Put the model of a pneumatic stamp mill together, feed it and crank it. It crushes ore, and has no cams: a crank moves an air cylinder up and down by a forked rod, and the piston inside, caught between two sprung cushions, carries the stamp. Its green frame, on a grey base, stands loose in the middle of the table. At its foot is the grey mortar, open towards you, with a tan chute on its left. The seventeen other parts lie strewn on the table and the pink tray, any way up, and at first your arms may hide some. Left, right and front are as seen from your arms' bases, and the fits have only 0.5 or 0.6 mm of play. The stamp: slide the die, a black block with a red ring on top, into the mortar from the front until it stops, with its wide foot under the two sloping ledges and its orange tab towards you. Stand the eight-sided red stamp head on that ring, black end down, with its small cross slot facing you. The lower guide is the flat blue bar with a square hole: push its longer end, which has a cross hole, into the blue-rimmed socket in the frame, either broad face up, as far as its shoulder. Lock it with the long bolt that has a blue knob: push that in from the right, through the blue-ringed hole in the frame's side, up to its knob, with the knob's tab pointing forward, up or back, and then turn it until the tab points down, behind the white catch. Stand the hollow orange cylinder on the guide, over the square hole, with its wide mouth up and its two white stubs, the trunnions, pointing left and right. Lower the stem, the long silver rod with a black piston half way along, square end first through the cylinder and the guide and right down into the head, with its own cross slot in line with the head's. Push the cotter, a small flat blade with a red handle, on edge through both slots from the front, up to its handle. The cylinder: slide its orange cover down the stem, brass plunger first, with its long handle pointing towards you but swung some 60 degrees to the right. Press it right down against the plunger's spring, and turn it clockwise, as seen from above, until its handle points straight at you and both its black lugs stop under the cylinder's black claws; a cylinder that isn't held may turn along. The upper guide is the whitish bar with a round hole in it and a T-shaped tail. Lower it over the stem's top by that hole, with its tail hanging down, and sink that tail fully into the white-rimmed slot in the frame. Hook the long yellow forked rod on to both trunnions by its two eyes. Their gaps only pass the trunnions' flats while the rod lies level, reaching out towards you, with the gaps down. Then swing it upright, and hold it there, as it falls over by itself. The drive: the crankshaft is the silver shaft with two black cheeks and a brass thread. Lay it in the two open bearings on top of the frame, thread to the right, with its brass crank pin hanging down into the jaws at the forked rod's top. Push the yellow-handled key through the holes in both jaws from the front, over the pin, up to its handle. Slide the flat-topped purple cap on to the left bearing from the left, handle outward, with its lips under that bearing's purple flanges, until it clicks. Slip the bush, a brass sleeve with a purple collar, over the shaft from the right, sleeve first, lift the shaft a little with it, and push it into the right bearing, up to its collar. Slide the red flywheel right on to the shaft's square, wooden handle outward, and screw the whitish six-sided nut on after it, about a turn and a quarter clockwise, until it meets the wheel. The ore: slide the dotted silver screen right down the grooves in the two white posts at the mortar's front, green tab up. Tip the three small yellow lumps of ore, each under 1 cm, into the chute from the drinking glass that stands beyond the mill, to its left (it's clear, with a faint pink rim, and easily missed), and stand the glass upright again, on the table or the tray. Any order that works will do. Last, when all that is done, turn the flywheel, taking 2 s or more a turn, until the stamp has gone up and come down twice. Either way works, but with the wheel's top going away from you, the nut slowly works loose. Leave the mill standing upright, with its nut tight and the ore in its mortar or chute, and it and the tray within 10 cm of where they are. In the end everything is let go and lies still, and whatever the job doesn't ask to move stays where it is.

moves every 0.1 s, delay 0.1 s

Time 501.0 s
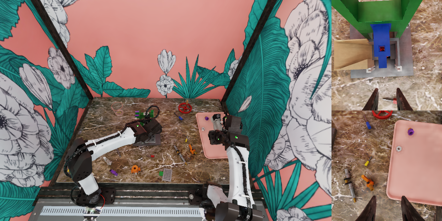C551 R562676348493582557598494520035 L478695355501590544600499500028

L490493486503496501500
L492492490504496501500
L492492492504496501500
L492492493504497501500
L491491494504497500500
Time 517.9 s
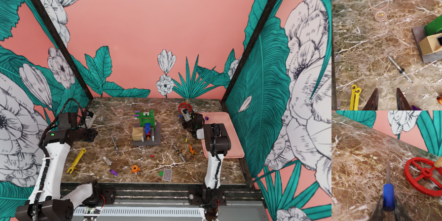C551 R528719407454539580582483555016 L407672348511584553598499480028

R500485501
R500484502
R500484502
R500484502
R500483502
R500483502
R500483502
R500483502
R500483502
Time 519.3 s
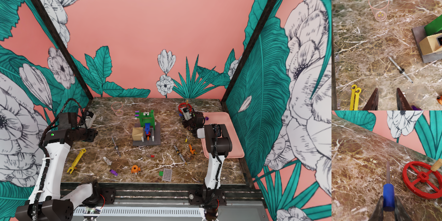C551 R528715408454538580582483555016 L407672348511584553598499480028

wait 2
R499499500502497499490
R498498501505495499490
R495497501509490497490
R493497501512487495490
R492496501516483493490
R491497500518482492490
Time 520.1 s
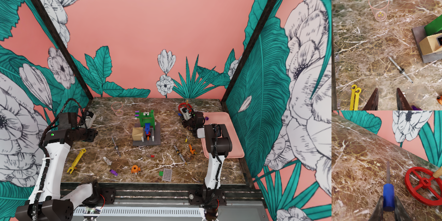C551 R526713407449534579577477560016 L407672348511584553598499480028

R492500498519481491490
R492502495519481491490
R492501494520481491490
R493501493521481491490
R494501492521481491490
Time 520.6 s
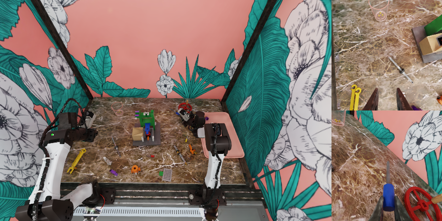C551 R522710406435522573560456567016 L407672348511584553598499480028

R495502491521482491490
R495503490521482491490
R495504489521483491490
R496505488521483492490
R497507487521484492490
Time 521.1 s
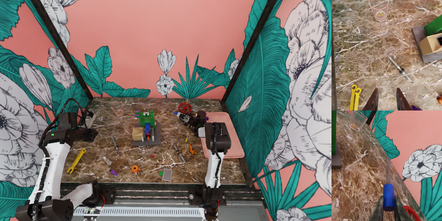C551 R519707403422511562541434563016 L407672348511584553598499480028

R498508487521484492490
R499508486521484492490
R500509486521485493490
R501510485521485493490
R501512484520486493490
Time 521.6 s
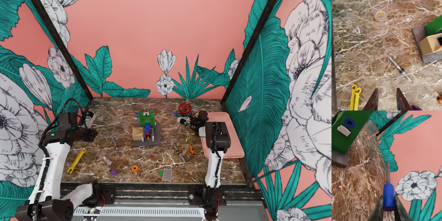C551 R518704399413503549524415547016 L407672348511584553598499480028

R501513483520486493490
R502513483520486494490
R503515483520486494490
R505518483520486494490
R506519482520487495490
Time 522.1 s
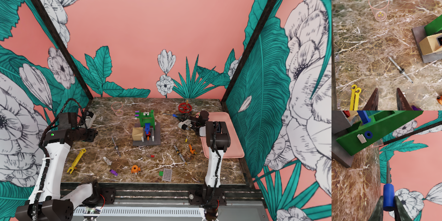C551 R518703394406498533511403523016 L407672348511584553598499480028

R506519483519488495490
R506521483517488496490
R505520485515490497490
R505520487512491497490
R501521489508494498490
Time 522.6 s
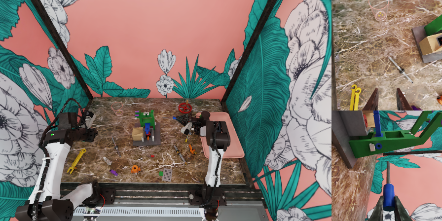C551 R518704390402496518504400497016 L407672348511584553598499480028

R497520492504496498490
R497519495
R496520497497499500490
R493519497495499500490
R491518497494499500490
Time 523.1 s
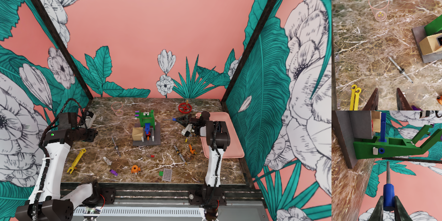C551 R518704388401496513502401486016 L407672348511584553598499480028

R490520498493500500490
R493520499492501500490
R494520500492502500490
R494520501492502500490
R495520500492502500490
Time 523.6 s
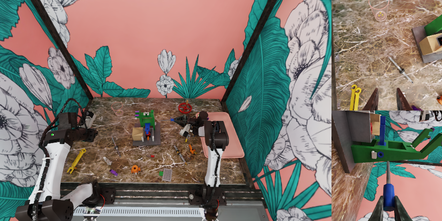C551 R515704387401496511503401485016 L407672348511584553598499480028

R497520500492502500490
R499520500492502500490
R501520500492502500490
R501520500492502500490
R501520500492501500490
R501520500492501500490
R501520500492501500490
R501520500492501500490
R501520500492501500490
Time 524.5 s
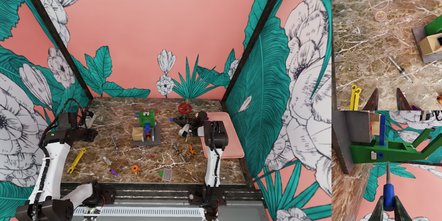C551 R513704387401496511503401485016 L407672348511584553598499480028

R501518500493501500490
R501514500494501500490
R500507500496501500490
R501504500497501500490
R501504500497501500490
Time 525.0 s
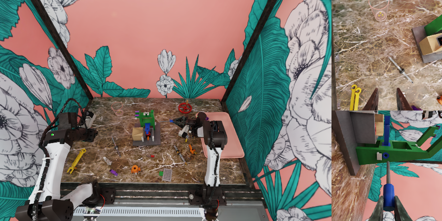C551 R513708387401496512503401489016 L407672348511584553598499480028

R501504499
R501504499
R500504499
R500504499
R500504499
R501504499
R500504499
R500504499
R501504499
R501504499
R500504498
R500504499
R500504499
R501504499
R500504498
R500504498
R500504498
R500504498
R500504498
R500504498
R501503499
R500502499
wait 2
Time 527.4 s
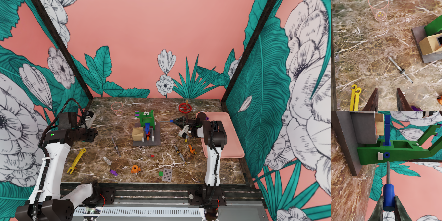C551 R513709387401496513503400491016 L407672348511584553598499480028

R498501500
R495501501
R491502501
R489502500
R488502500499499500490
R489501501
R493501502
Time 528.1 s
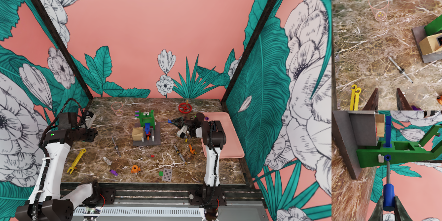C551 R510709387401497512503400493016 L407672348511584553598499480028

R493500502
R492499502
R492498502
R492498502
R492498502
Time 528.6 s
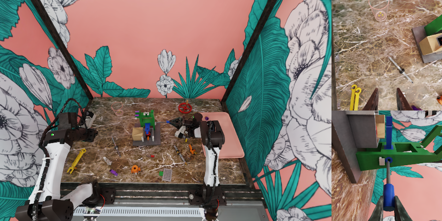C551 R507710386401497512502400494016 L407672348511584553598499480028

R495498503
R496498503
R498498503
R499497503
R499497502
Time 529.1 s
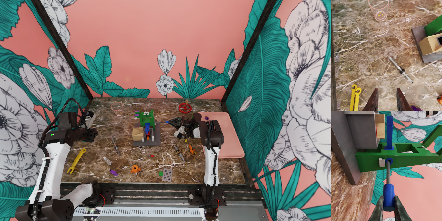C551 R506710386401497513502400494016 L407672348511584553598499480028

R499497502
R499497502
R499497502
R499497502
R499497502
R499497502
R499497502
R499498501
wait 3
R498499500
R497499500
R495499500
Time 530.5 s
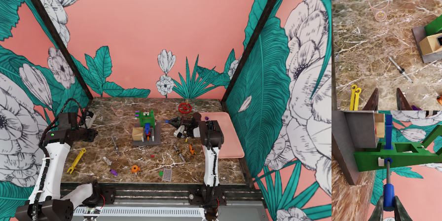C551 R506709387401497512502400493016 L407672348511584553598499480028

R494499500
R495500501
R495500501
R497500500
hold
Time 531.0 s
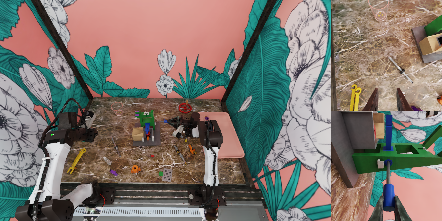C551 R504709387401497512502400493016 L407672348511584553598499480028

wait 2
R496500499
R493500499
R490500499
R489500499
R489500499
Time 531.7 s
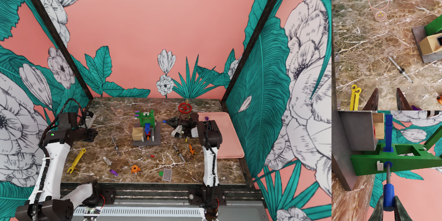C551 R501709387401497512502400493016 L407672348511584553598499480028

R489500500
R492500500
R493500500
R493500500
R493501500
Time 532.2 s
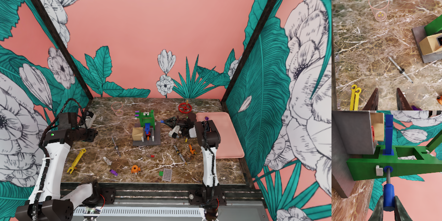C551 R497709387401497512502400493016 L407672348511584553598499480028

R493500500
R493500500
R495501500
R497501500
hold
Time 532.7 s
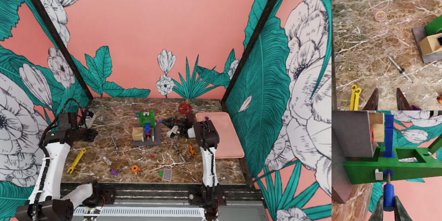C551 R495709386401497512502400492016 L407672348511584553598499480028

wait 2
R497501500
R494501500
R491501500
R489501500
R489500500
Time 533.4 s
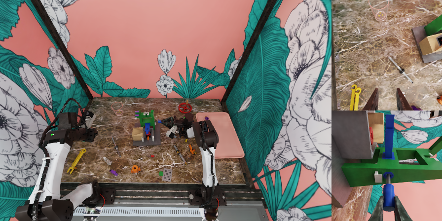C551 R493709386401497512502400492016 L407672348511584553598499480028

R490501500
R493501500
R493500500
R493501500499500500490
R493501500
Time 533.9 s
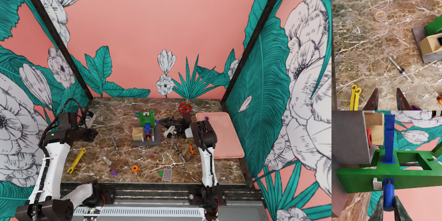C551 R489709386401497512502400492016 L407672348511584553598499480028

R493501500
R491501500
R491501500
R492500500
R492501500
R492500500
R492500500
R492501500
R492501500
R492501500
R492501500
R492500500
R492500500
R492501500
R492500500
R491500500
R489500500
R490501500
R490501500
R490500500
R490501500
R490500500
R490500500
R490500500
R490500500
R490500500
R490501500
R490500500
R490500500
R490500500
R488500499
R487499499
R487499499
R487500499
R487500499
R487500499
R487500499
R487500499
R487500499
R487500499
R487499499
R487499499
R487500499
R487500499
R487500499
R486499499
R484500499
R485500499
R485499499
R485500499
R485499499
R485499499
R485500499
R485500499
R485499499
R485499499
R485500499
R485500499
R485500499
R485499499
R490499499
R494498499501500500490
R497497499502499501490
R501496499
R504496499
R508497499
